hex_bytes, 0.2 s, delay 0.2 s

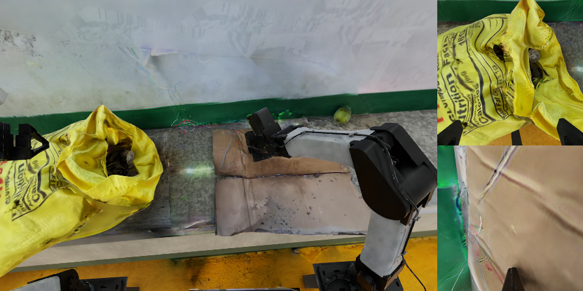R 106 666 429, -21 84 50, 23 54 -81, 0. L -419 375 245, -2 88 48, 100 -1 6, 95. Camera 692, -1 84 54, 100 2 0

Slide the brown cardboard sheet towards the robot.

7B97686647FB7F57DAC5F800800800800800800000
